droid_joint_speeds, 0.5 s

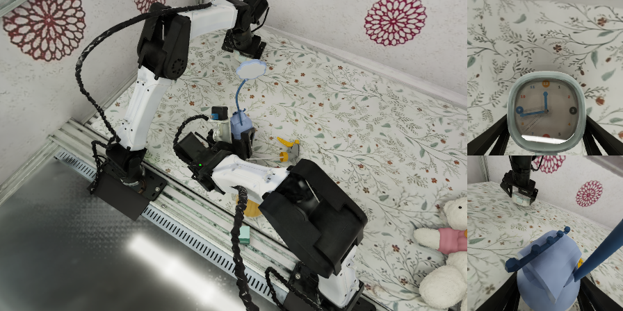R joints 77 117 71 -14 66 35, 242 86 94, 95 3 -33, 15 -92 35, 67. L joints -8 139 118 -47 -8 -14, 557 246 42, 40 9 -91, 14 -99 -4, 91. Camera -84 -85 694, 38 22 -90, 51 -86 0

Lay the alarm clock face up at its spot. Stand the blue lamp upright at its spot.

[-0.59, 0.18, 0.22, 0.09, -0.04, -0.12, 0.41, 0.00, -0.01, -0.04, 0.04, 0.00, -0.01, 0.09]
